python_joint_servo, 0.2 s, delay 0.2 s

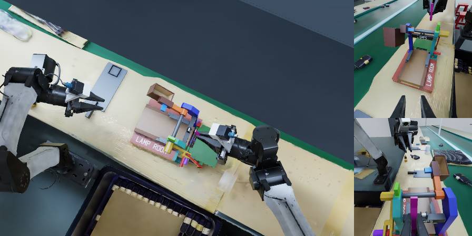R joints 39 94 61 9 -53 -18, 255 -4 229, -8 97 -24, 100 7 -4, 7. L joints 24 68 52 -80 66 95, 209 309 214, 34 -85 -41, -93 -38 0, 23. Camera 64 -26 1053, 24 12 -96, 45 -89 0
right.servo_j([0.678, 1.648, 1.067, 0.161, -0.932, -0.309])
right.gripper.move(0.007)
left.servo_j([0.420, 1.182, 0.916, -1.395, 1.152, 1.666])
left.gripper.move(0.023)

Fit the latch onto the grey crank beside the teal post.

right.servo_j([0.702, 1.744, 1.025, 0.576, -0.928, -0.127])
right.gripper.move(0.000)
